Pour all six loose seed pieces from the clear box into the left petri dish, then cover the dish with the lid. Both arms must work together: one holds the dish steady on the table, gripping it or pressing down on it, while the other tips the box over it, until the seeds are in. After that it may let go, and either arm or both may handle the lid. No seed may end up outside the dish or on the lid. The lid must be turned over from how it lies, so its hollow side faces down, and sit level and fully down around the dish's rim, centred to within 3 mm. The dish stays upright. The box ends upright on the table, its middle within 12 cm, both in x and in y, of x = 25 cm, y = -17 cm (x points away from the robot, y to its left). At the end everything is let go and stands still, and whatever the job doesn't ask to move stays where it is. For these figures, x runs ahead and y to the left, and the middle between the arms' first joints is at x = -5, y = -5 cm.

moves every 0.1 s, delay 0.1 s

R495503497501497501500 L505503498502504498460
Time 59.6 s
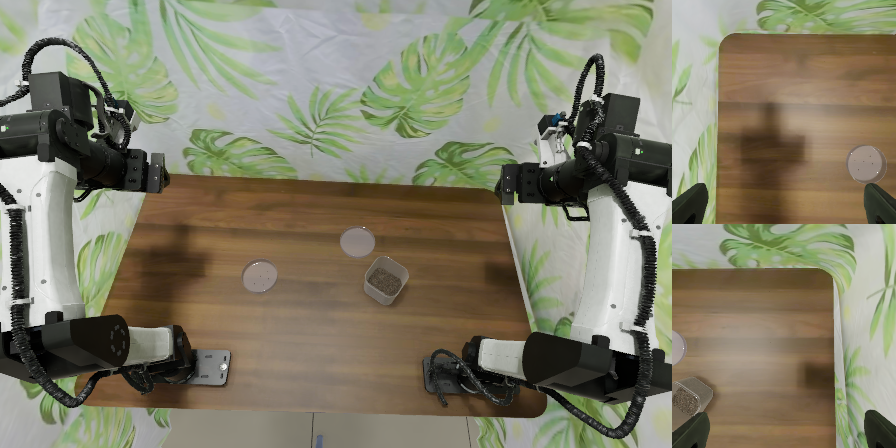C559 R589634350502588548600500496094 L411635354501589546600501497094

R490507494503494501500 L509506496504508496460
R479515492505489503500 L521515497508515493468
R469517492510484504500 L531517500514520491489
R472506496511486503500 L528507504514518493494
R472506495512486504500 L528506504516519493500
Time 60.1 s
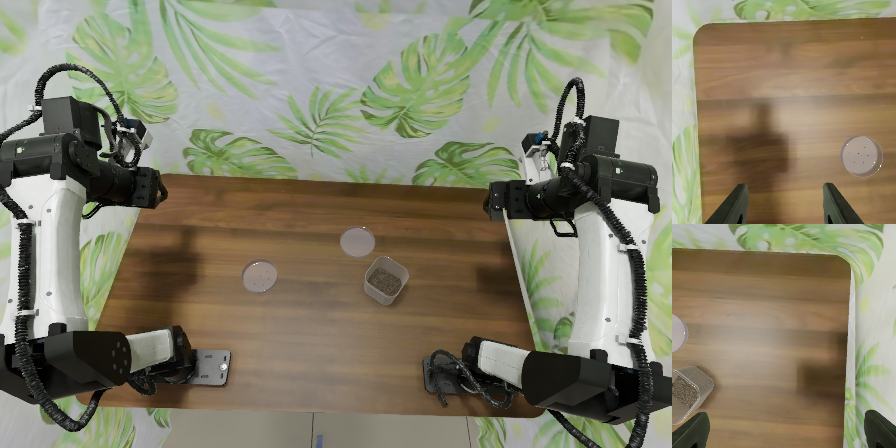C559 R583643346495587548600502507094 L417645351513587547599494485045

R473509494512485504500 L528508504517520492500
R475511492510487504500 L526511500514518492500
R473511489511485504500 L527510498515520491500
R471511489512484505500 L528510498518521491500
R474510490510486505500 L525509496516519492500
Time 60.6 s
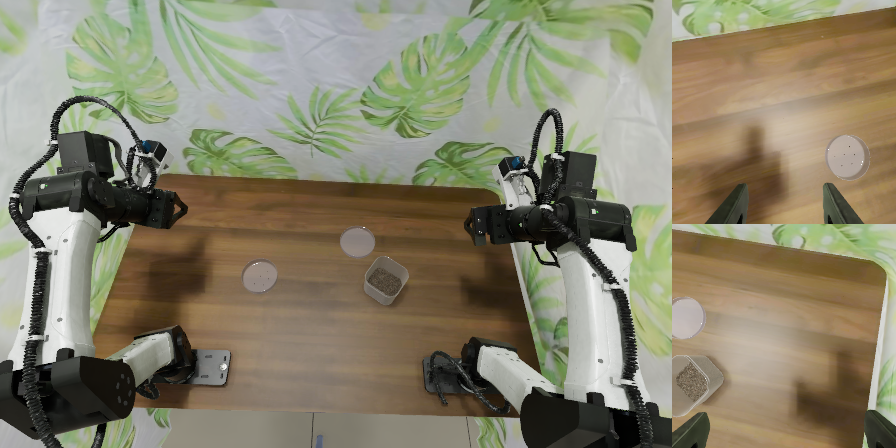C559 R576652341486584552598504519094 L424654349528581552594488468045

R472510489511485505500 L527509495516521491500
R471512489512484505500 L528510497518522491500
R474511490510486505500 L525509496516519492500
R473511489510485505500 L527510494516521491500
R471512489511484505500 L527509495519522490500
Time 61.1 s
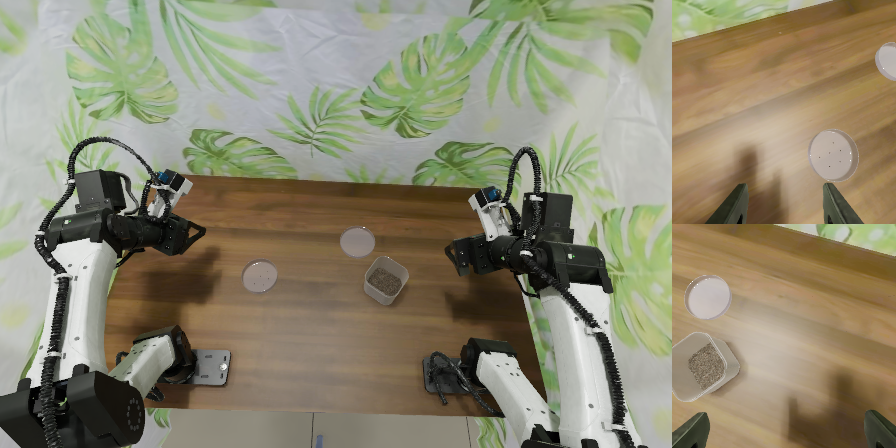C559 R567662335474579555593506535094 L432665344547571552583483448045

R474511490510485505500 L524507496516519491500
R473511489511485506500 L526510494517521490500
R471512490512484506500 L527509494519523490500
R475509492510486505500 L522506495516519491500
R474509491510485506500 L523508494517520490500
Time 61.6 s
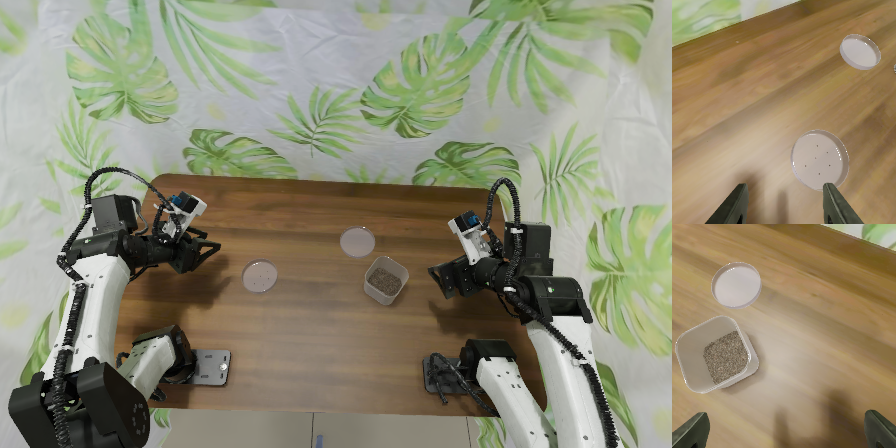C559 R560671329463575556587506549094 L438674341562562548571482432045

R473508492512484506500 L524510495519522488500
R469517490511481507500 L526520490518525486500
R468516490511480507500 L525519489519526486500
R476505496510485506500 L519507494518519489500
R479501498511486506500 L516502495519518489500
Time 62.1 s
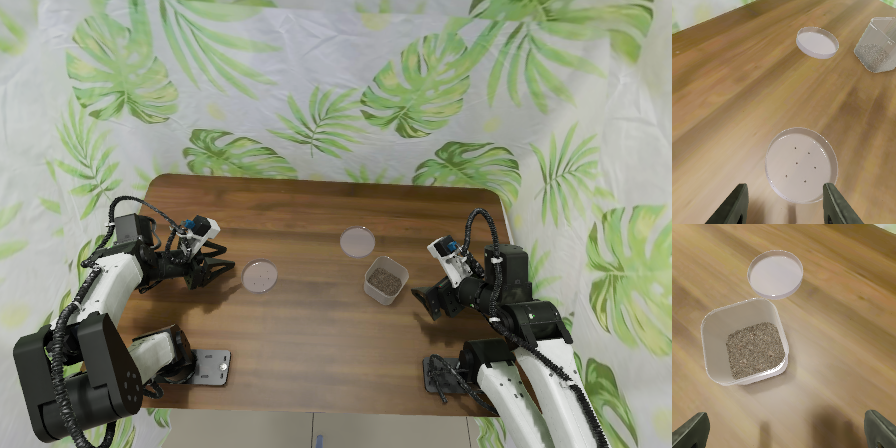C559 R551681325451569553577506564094 L445686337579549536550482415045

R481500500512486506500 L515500495519517489500
R482505498511486506500 L514505493515517488500
R484500498509488506500 L512501493512512490500
R486497500509489506500 L510496495513510490500
R487496501509489505500 L508494497511509490500
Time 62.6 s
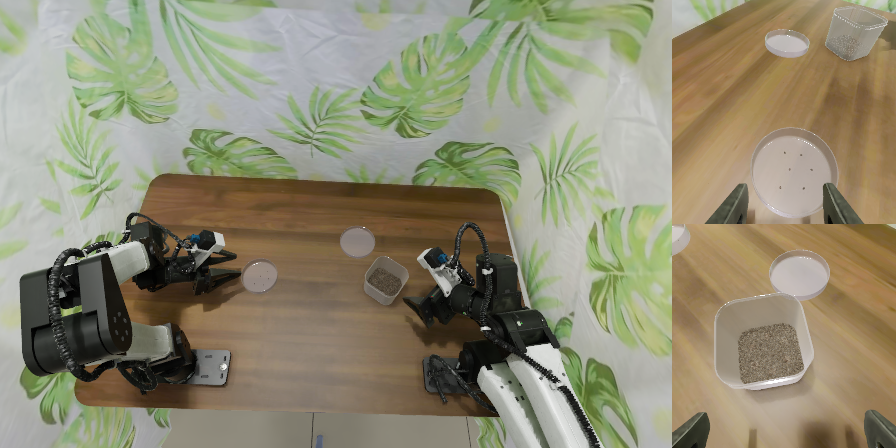C559 R548685324443564551569504572094 L448691336588539527533493406045

R489499500508490505500 L508497497508508490500
R490499500507490505500 L506494499508507490500
R492499500507491505500 L506490500507507490500
R491500500506491504500 L506491500505506490500
R491501499505491504500 L506491498504506490500
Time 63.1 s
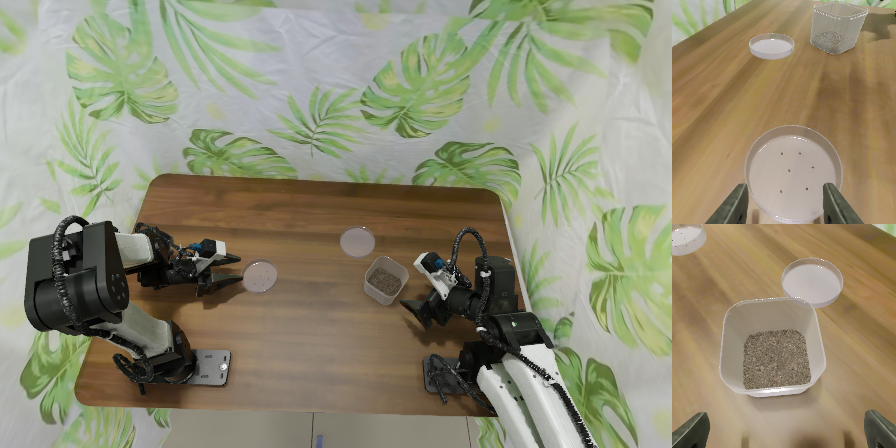C559 R546688324438561550564502577094 L448695336591535522523500403045

R492499499504493504500 L506488497502503490500
R493496500504494504500 L506486497500501490500
R494494500504495503500 L505484497498500491500
R495494500503496503500 L505485498497499491500
R495495499502496503500 L505485498496499491500
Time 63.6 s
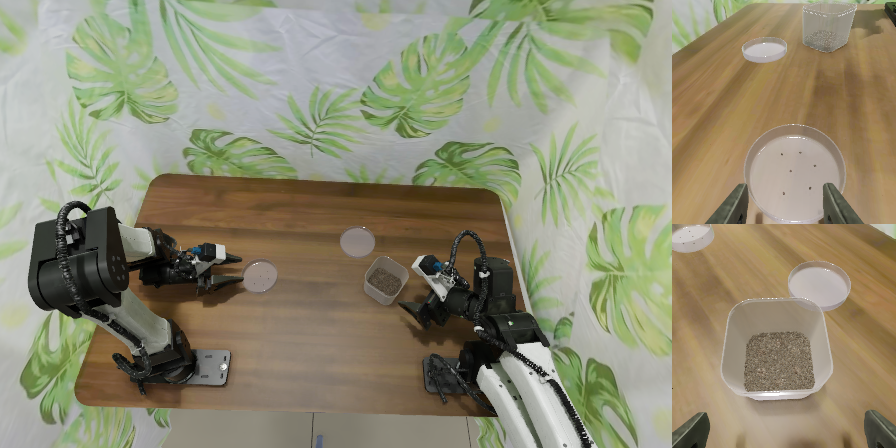C559 R545689324436559549561500579094 L449695336592533519519505402045

R495495499502497503500 L505485498495498491500
R496496499501497503500 L504487498495498492500
R497497499 L503490497495499494500
R498499499 L502493497496499496500
L501497498497500498500
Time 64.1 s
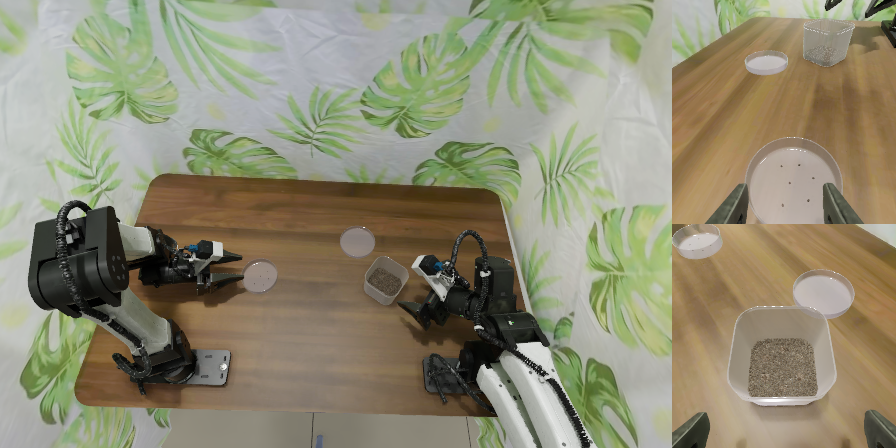C559 R544688324433557548559501581094 L449692336594527520520501402045

L501499498
hold
hold
hold
hold
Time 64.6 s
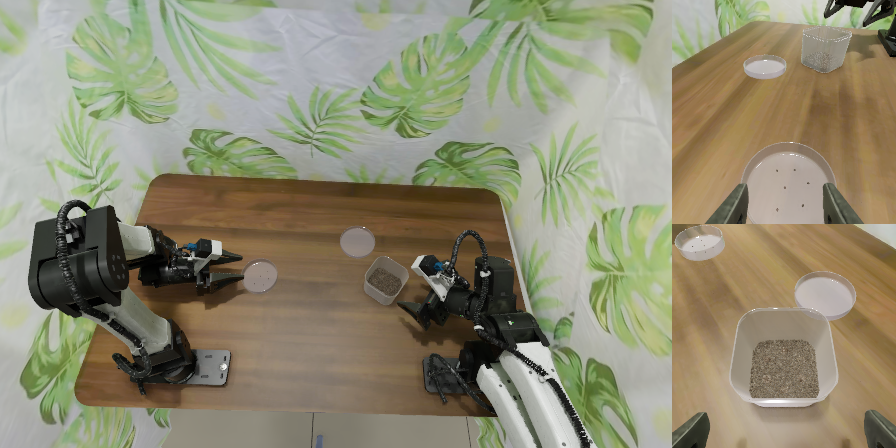C559 R544688324433556548559501581094 L450691336594526520521499402045

R499500507502502500500 L500505502501500501500
R497500513504504500500 L500508503502500501500
R494504516505504500500 L501513503
R492508518505504500500 L501516502503500501500
R492510519505505500500 L502518501503500501500
R492509521505506501500 L503520499
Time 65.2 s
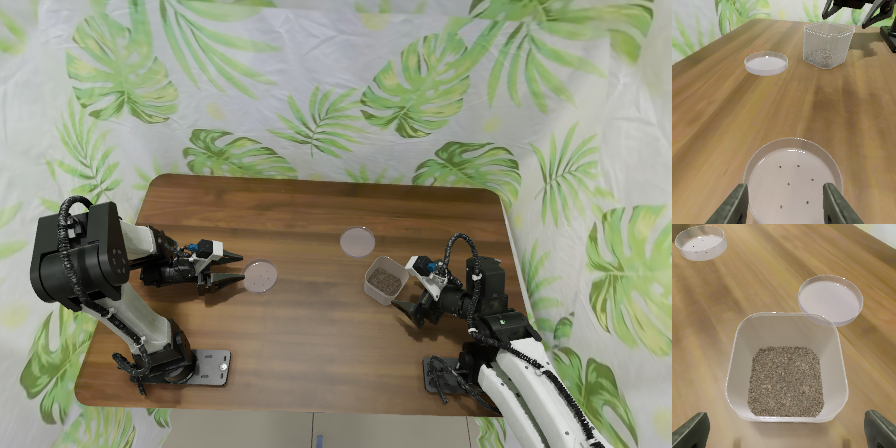C559 R541692326431555547557500582094 L450694336594527520520500402045

R491506523506507501500 L503521498
R491503524507507502500 L502521498502500502500
R490503523506506501500 L501519498502500503500
R491501521506506501500 L501517497502501503500
R492499519505506501500 L501516496501501503500
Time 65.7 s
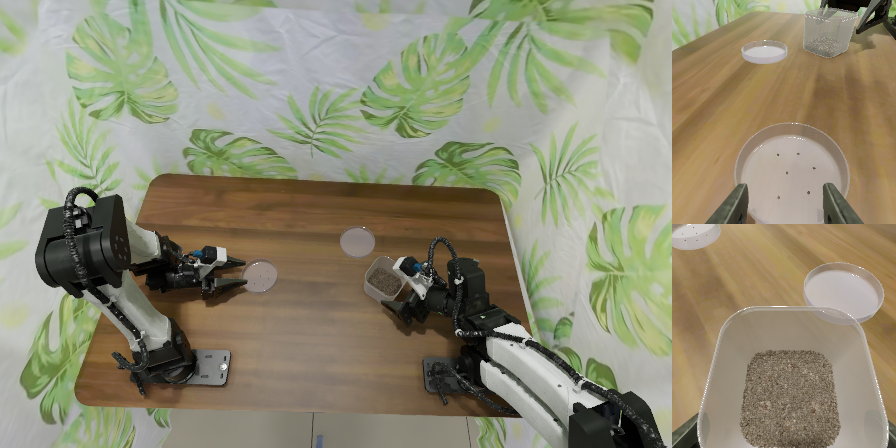C559 R536699329431556546557502582094 L450700336594527520521500402045

R493497517505505501500 L501515495500501503500
R495497515504505500500 L501512494500502504500
R496498513503504500500 L501512494500502505500
R496498511502504499500 L501512493499502505500
R496499510502503499500 L501513492499502506500
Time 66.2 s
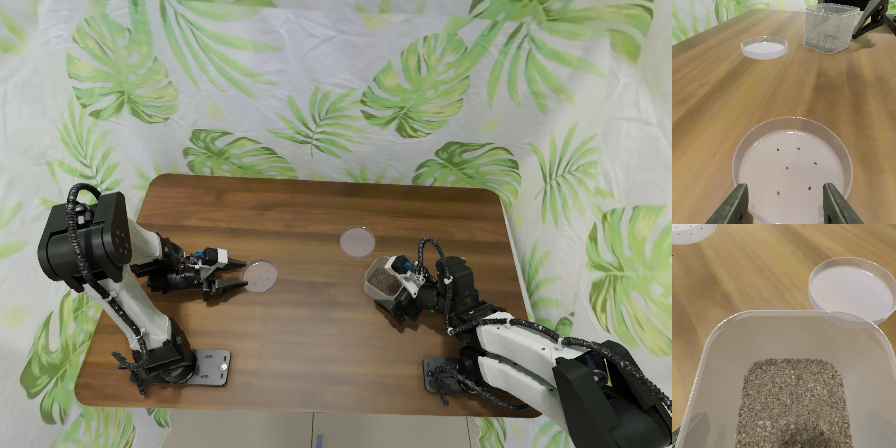C559 R533702330432558545556503583094 L450702336594527520521499402045

R495498510502503499500 L501514492498502506500
R497496511502504500500 L501514492498502506500
R498494512503504500500 L500514492498502506500
R500492512504504500500 L500514492498502506500
R500492511504504500500 L501514492498503506500
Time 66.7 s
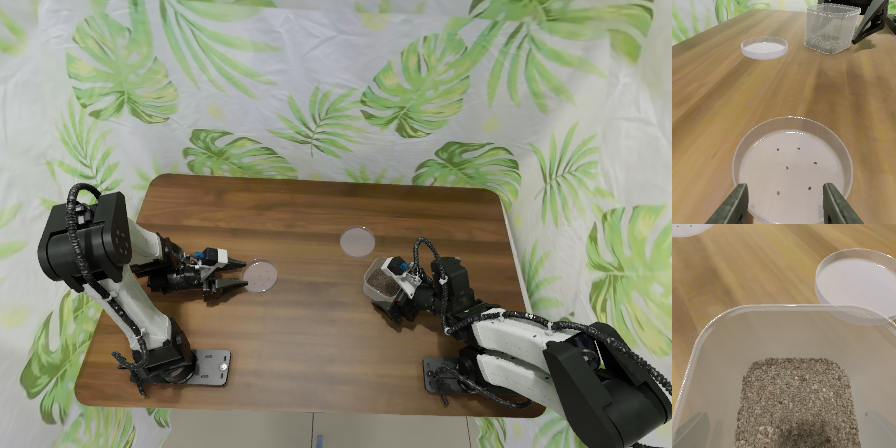C559 R532704330432559543556503583094 L450702336594527520521499402045

R500492511504504500500 L501514492498503506500
R500492511504504500500 L500514492498502506500
R500492510503504500500 L500513493499502506500
R499493508502503500500 L499512493498502506500
R499493507 L499513494498503507500
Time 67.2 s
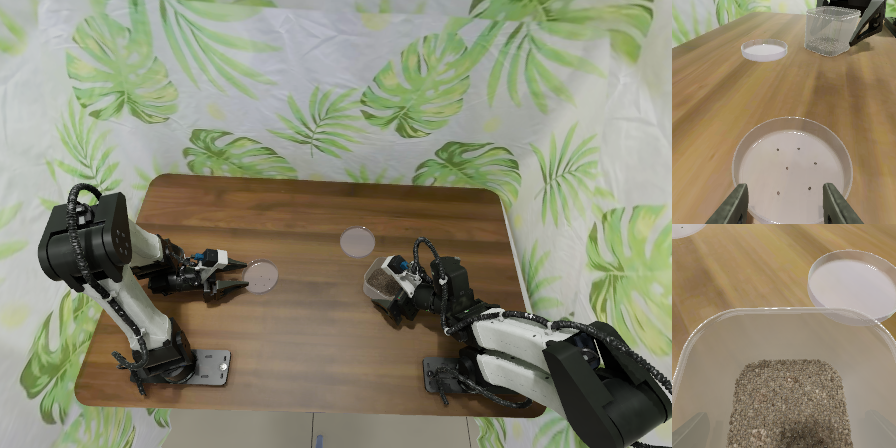C559 R532703332434558547558502581094 L451702336595525521521500402045

R499494505 L499512494498503507500
R499497502 L499512494498503507500
L499512494498503507500
L499512494498503507500
L498512494498503507500
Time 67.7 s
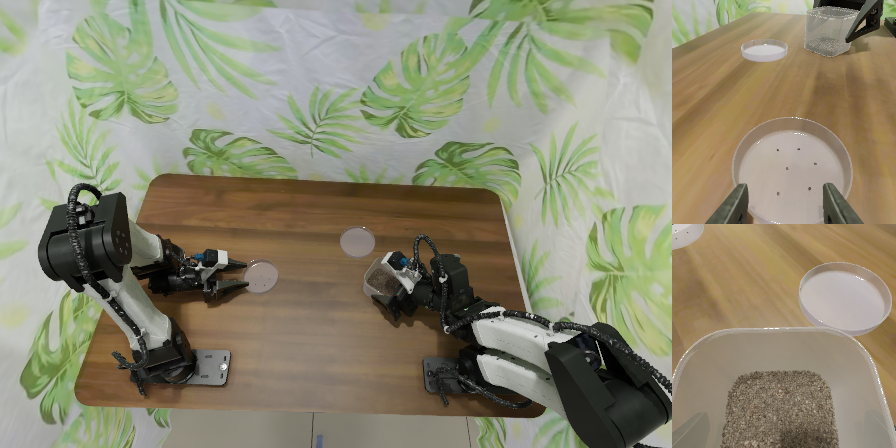C559 R532702333434557548559501581094 L451702336595525521521500402045

L498512494498503507500
L499512494498503507500
R500501499 L498512494498503507500
R501502499 L498512494498503507500
R501501499 L499512494498503507500
R501502498 L499512494498503507500
R500501499 L498512494498503507500
L498512494498503507500
L498512494498503507500
R500501499500499500495 L499512494498503507500
R500500499500499500495 L498512494498503507500
R500500499500499500492 L498512494498503507500
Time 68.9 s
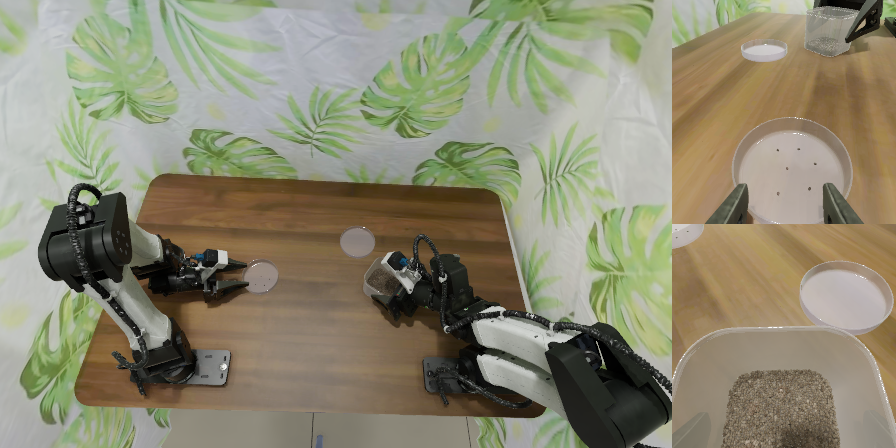C559 R532702333434558548559501581090 L451702336595525521521500402045

R500500499500499500492 L498512494498503507500
R499500499501499501492 L498512494498503507500
R499500500501499501492 L498512494498503507500
R499500499501499501492 L498512494498503507500
R499500499501499501495 L499512494498503507500
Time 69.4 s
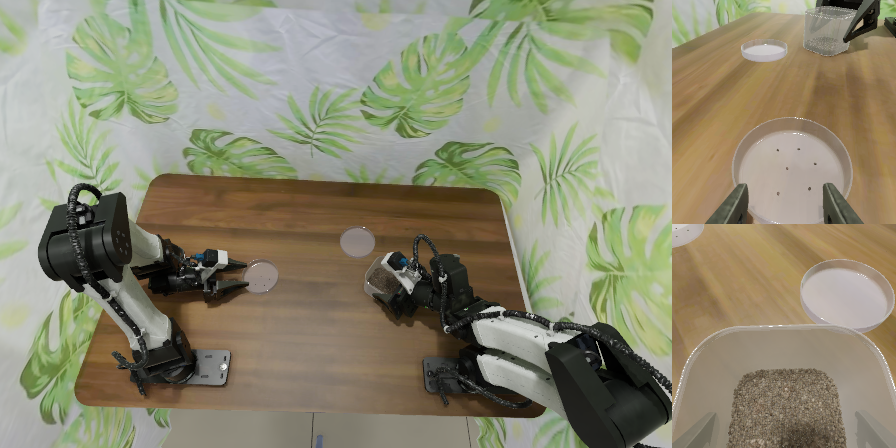C559 R532702332434558547559501581082 L451702336595525521521500402045

R499500499501499500495 L499512494498503507500
R499500500501499500506 L498512494498503507500
L498512494498503507500
L498512494498503507500
L498512494498503507500
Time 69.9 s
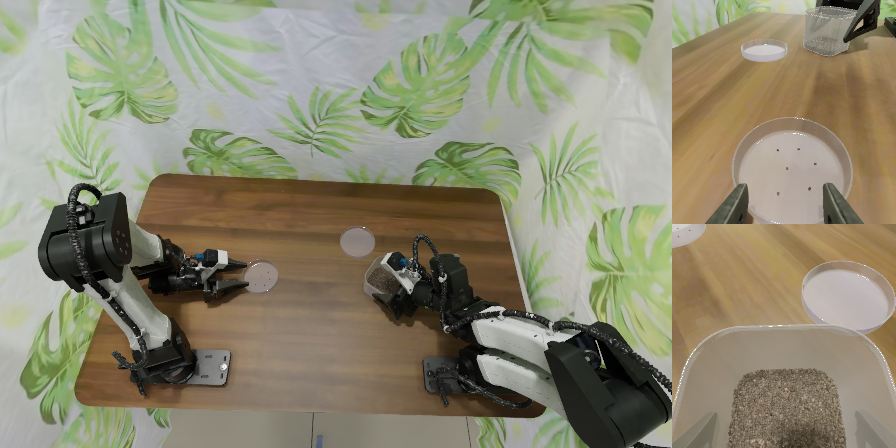C559 R532702333433558547558501581082 L451702336595525521521500402045

L498512494498503507500
L498512494498503507500
R498491498496501500500 L498512494498503507500
R495481496494501500500 L498512494498503507500
R491473492486503499500 L498512494498503507500
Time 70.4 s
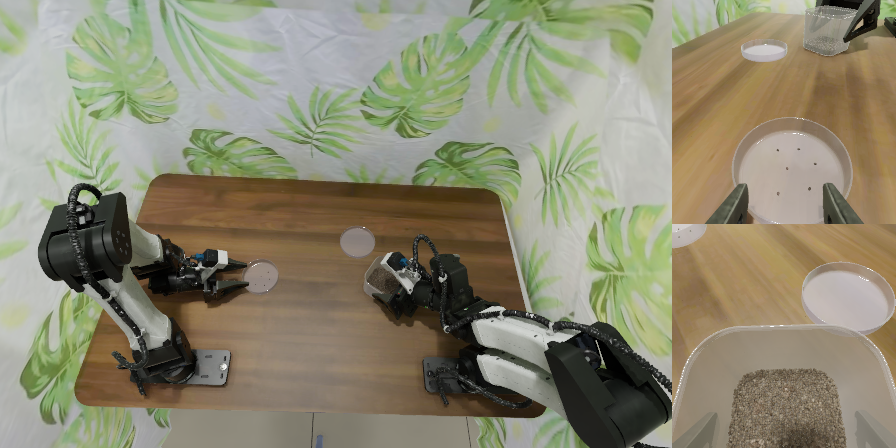C559 R532701332433558547558501582082 L451702336595525521521500402045

R488469488479505499500 L499512494498503507500
R483478485472508496500 L498512494498503507500
R480488483467510493500 L498512494498503507500
R475495483467511492500 L498512494498503507500
R474496486469512491500 L498512494498503507500
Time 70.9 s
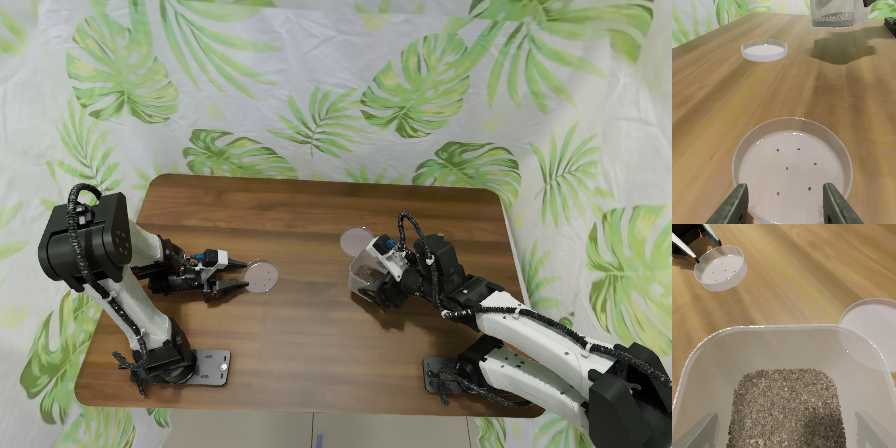C559 R517687328431567528556524579082 L451702336595525521521500402045

R482499490475513492500 L498512494498503507500
R480496491478513493500 L498512494498503507500
R476495490479512493500 L498512494498503507500
R474495490480511493500 L499512494498503507500
R470494491480511494500 L498512494498503507500
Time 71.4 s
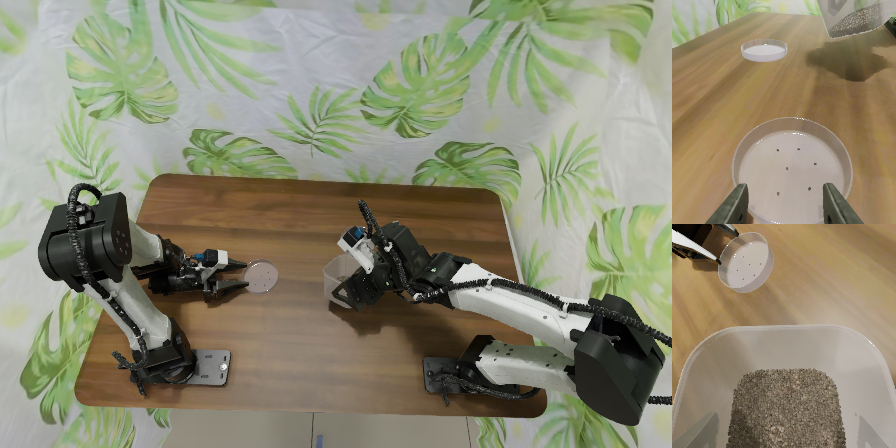C559 R505685323435575514561540568082 L451702336595525521521500402045

R470495491480511494500 L498512494498503507500
R472496491481510493500 L498512494498503507500
R470497489480509493500 L498512494498503507500
R468497488478509494500 L498512494498503507500
R471498487479508494500 L498512494498503507500
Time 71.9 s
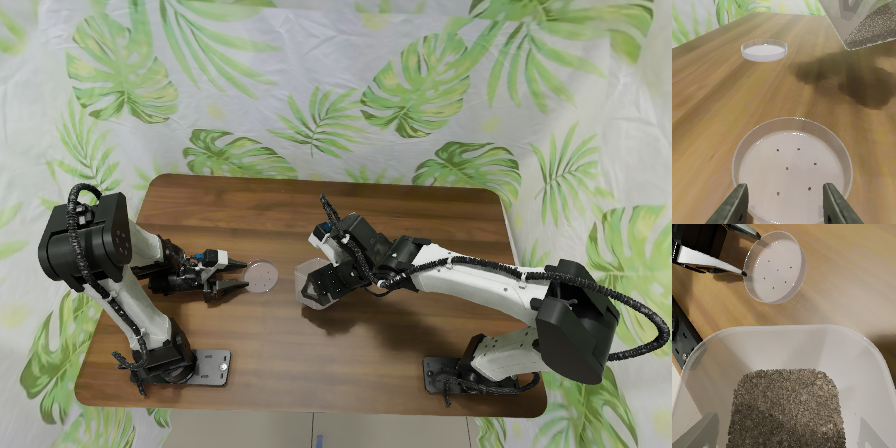C559 R490682321438579503567551554082 L451702336595525521521500402045

R470499485478507494500 L498512494498503507500
R468500483476507494500 L498512494498503507500
R472500485479506494500 L498512494498503507500
R472502484476506494500 L498512494498503507500
R474502484476506494500 L498512494498503507500
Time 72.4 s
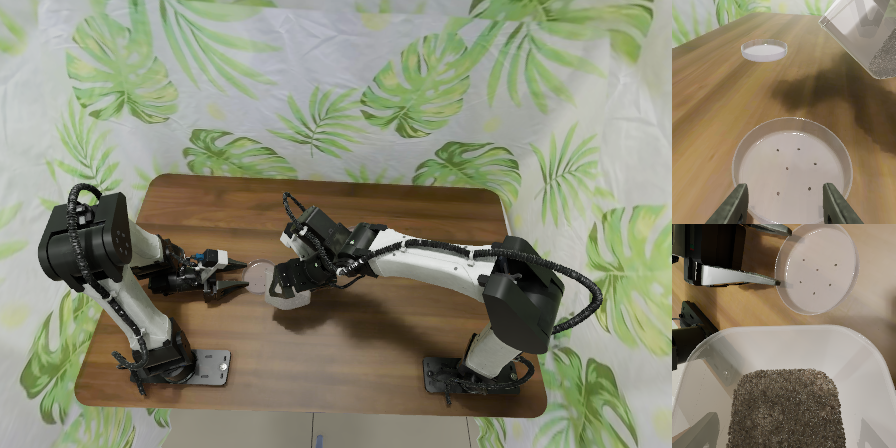C559 R474682319439578487571561535082 L451702336595525521521500402045

R478501486478505494500 L498512494498503507500
R482503487479504494500 L498512494498503507500
R486504488479504493500 L498512494498503507500
R486504490480504494500 L498512494498503507500
R491505490482503493500 L499512494498503507500
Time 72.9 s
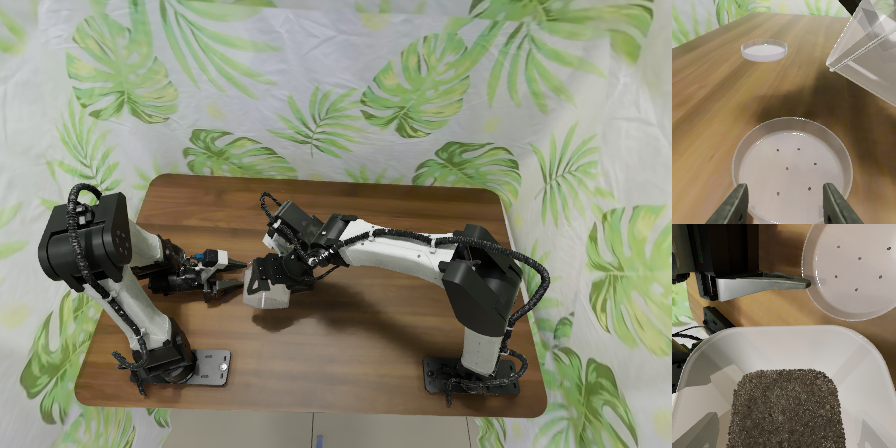C559 R464683318438575475572566521082 L451702336595525521521500402045

R495505492483503493500 L499512494498503507500
R498505494485503494500 L498512494498503507500
R499506496485503494500 L498512494498503507500
R499507497486503494500 L498512494498503507500
R498506499486503494500 L498512494498503507500
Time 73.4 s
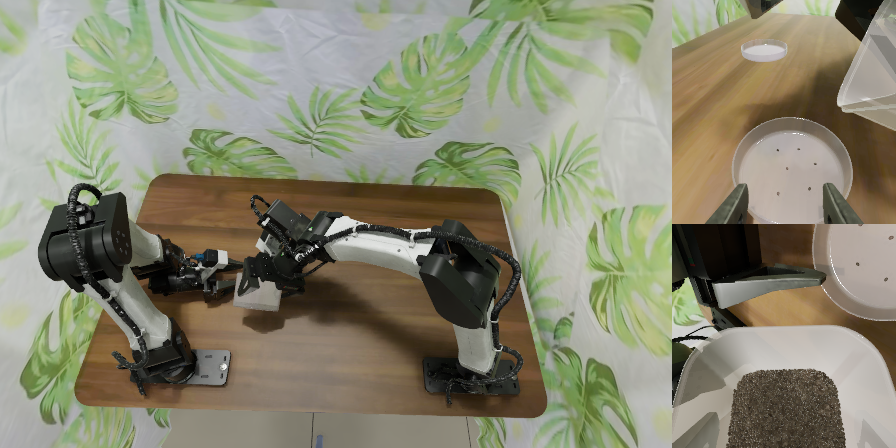C559 R460685316439571466573568511082 L451702336595525521521500402045

R499506500486503494500 L498512494498503507500
R502504499488502494500 L498512494498503507500
R504503498491502494500 L498512494498503507500
R506502497493502494500 L498512494498503507500
R506501497494502494500 L498512494498503507500
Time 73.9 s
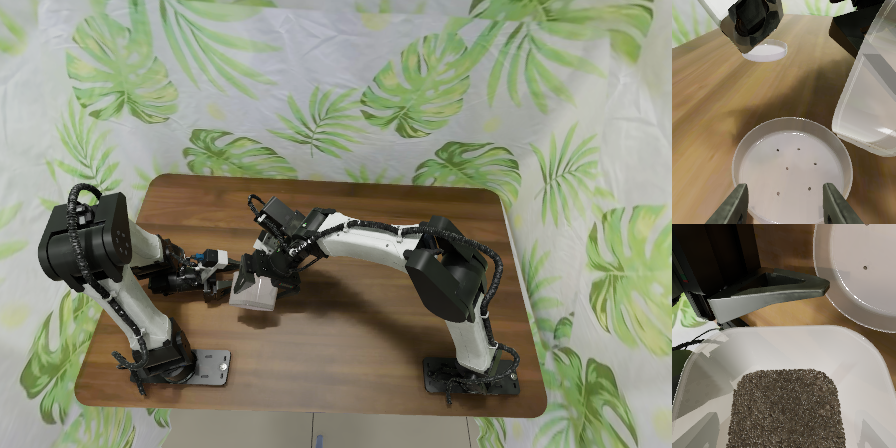C559 R458686317438569462573568505082 L451702336595525521521500402045

R506501497494501494500 L498512494498503507500
R506501497494501494500 L498512494498503507500
R506503497495501495500 L498512494498503507500
R507505497496501495500 L498512494498503507500
R505505498497501496500 L498512494498503507500
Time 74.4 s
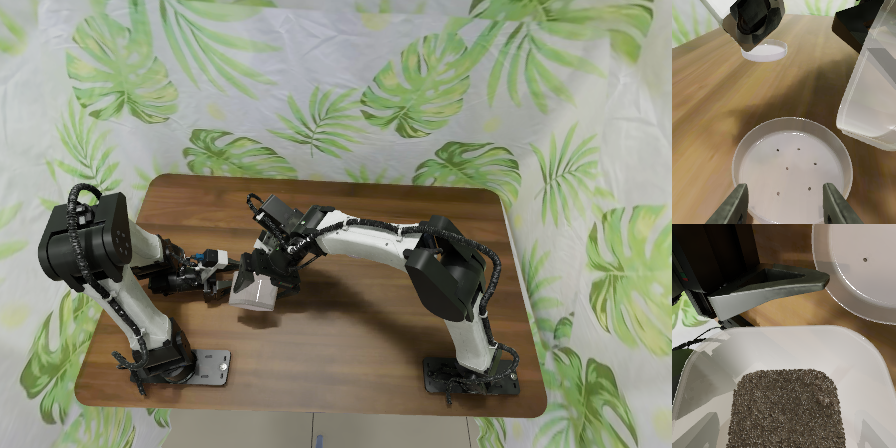C559 R459686317440569459575566502082 L451702335595525521521500402045

R503504499 L498512494498503507500
L498512494498503507500
L498512494498503507500
R499498501 L498512494498503507500
R499498501 L498512494498503507500
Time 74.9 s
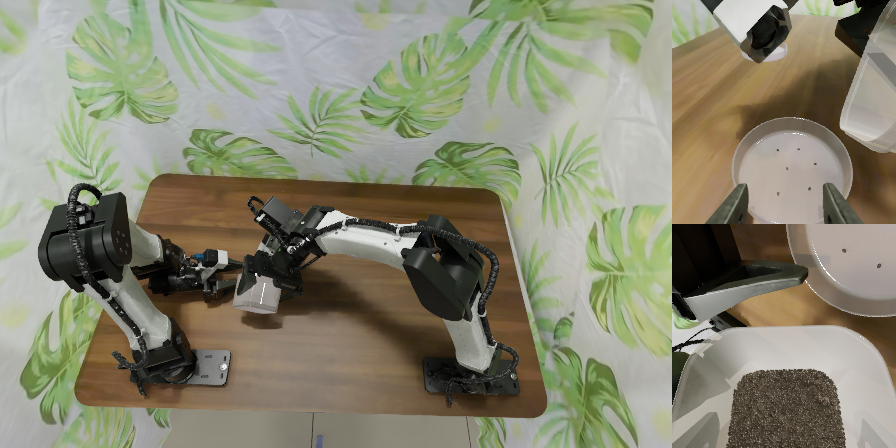C559 R460687316442570459577564500082 L451702335595525521521500402045

R499498501 L498512494498503507500
R499498501 L498512494498503507500
R499498500 L498512494498503507500
R499498500 L498512494498503507500
R499498500 L498512494498503507500
R499498500 L498512494498503507500
R498495500494500502500 L498512494498503507500
R498492499487500502500 L498512494498503507500
R497492504481500503500 L498512494498503507500
R498498507477500501500 L498512494498503507500
R500503507474499500500 L499512494498503507500
R502504504473498499500 L499512494498503507500
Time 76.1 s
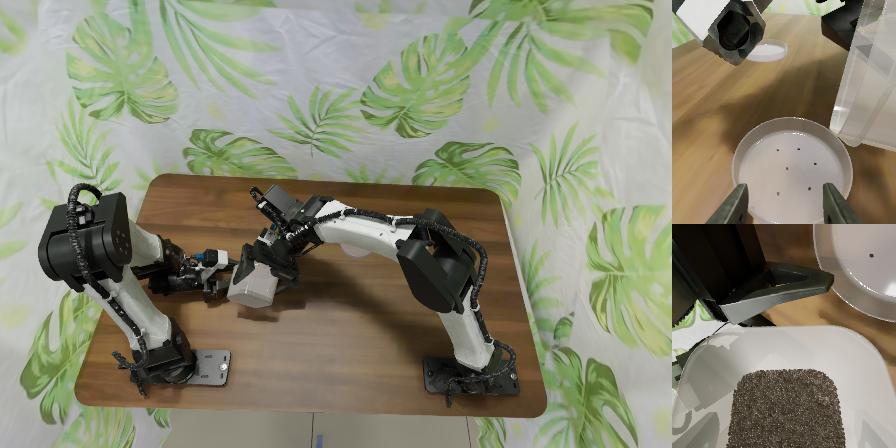C559 R458684321437558448573568488082 L451702336595525521521500402045

R504501502472498499500 L498512494498503507500
R505498502472498500500 L498512494498503507500
R505498501472497500500 L498512494498503507500
R506499501473497500500 L498512494498503507500
R507500498476497500500 L498512494498503507500
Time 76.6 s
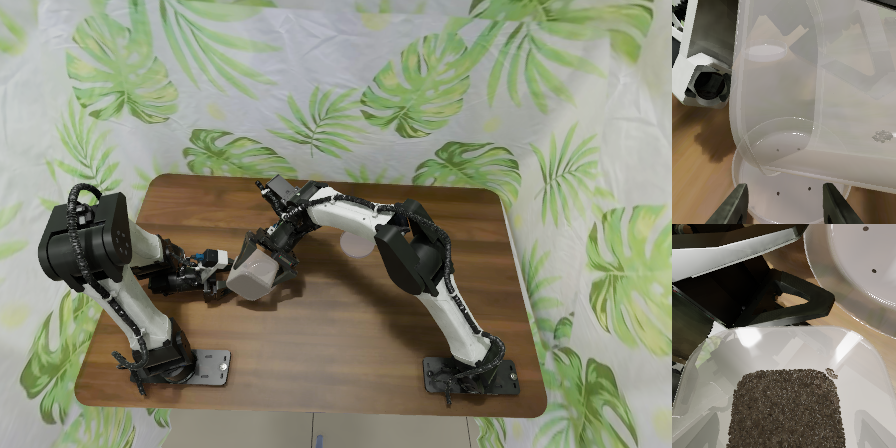C559 R456684327436539434571564469082 L451702336595525521521500402045

R508500496478498499500 L498512494498503507500
R507499496480498499500 L498512494498503507500
R505499498482499499500 L498512494498503507500
R505500499484499499500 L498512494498503507500
R507502496487499498500 L498512494498503507500
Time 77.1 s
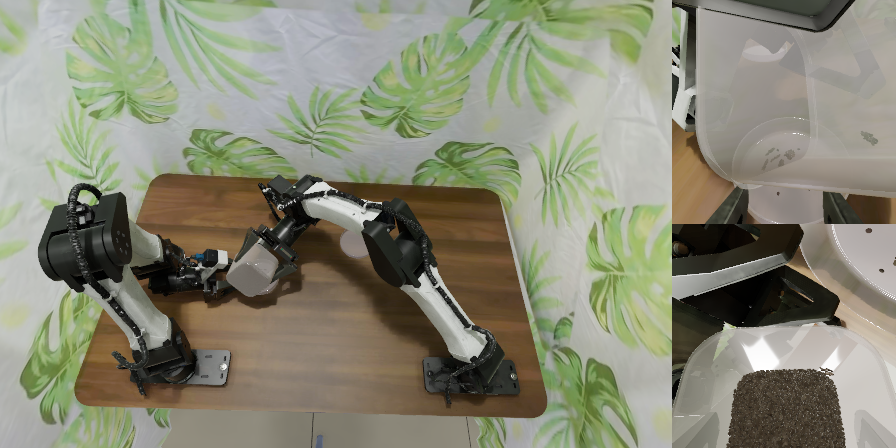C559 R456684329436526428570559459082 L451702336595525521521500402045

R507502495490499497500 L498512494498503507500
R507501493492499497500 L498512494498503507500
R505501493493500497500 L498512494498503507500
R505502494493500497500 L498512494498503507500
R505504494493500497500 L498512494498503507500
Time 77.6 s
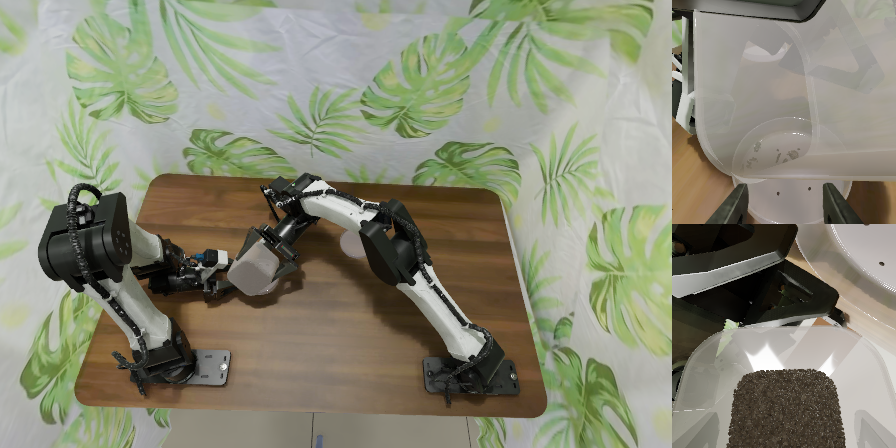C559 R457683329436523427569558458082 L451702336595525521521500402045

R505504494494500497500 L498512494498503507500
R504505495495500497500 L498512494498503507500
R503506497497500497500 L498512494498503507500
R501503498 L498512494498503507500
R501503499 L498512494498503507500
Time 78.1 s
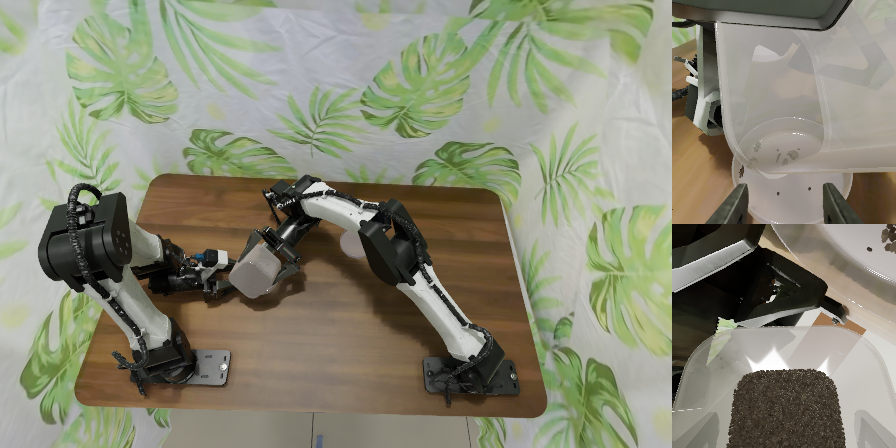C559 R458684328436521426571555455082 L451702336595525521521500402045

R500503499 L498512494498503507500
L498512494498503507500
L498512494498503507500
L498512494498503507500
R506495501502499501500 L498512494498503507500
R513490501504499501500 L498512494498503507500
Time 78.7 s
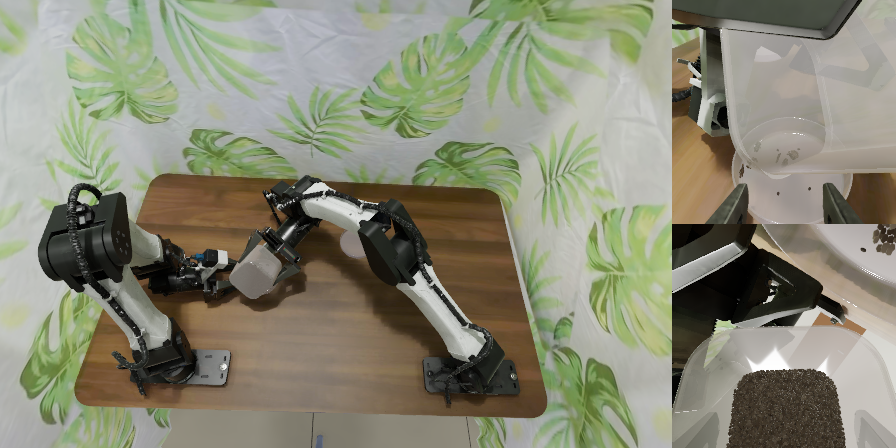C559 R458684328437520425571554455082 L451702336595525521521500402045

R517487503512498503500 L499507496499502505500
R518485505520497505500 L499502498499501503500
R521481507527495506500 L499497499500501502500
R523471509533494509500 L500492500500500500500
R526466513536494511500 L499487500
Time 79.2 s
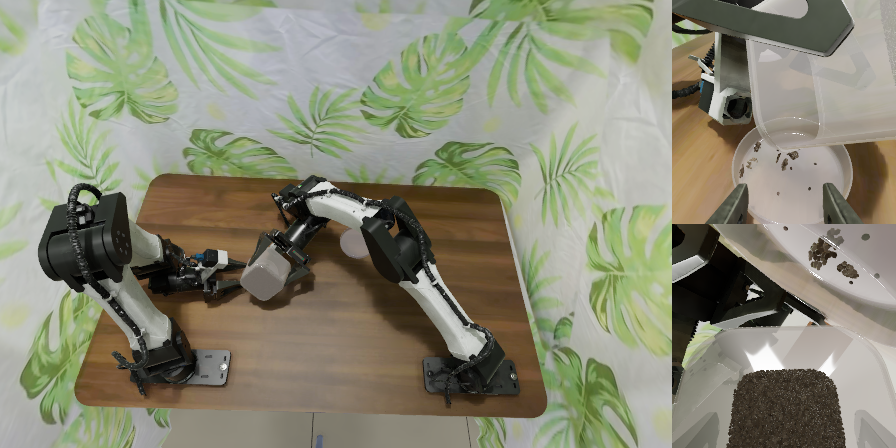C559 R464686328439529426571560464082 L451702335595525521521500402045

R531469516536494510500 L499483499
R533476520537494510500 L501478502499500505500
R534483522537493509500 L502472506499500509500
R537487523538493509500 L508470510498500512500
R537486526539492510500 L513474512495499512500
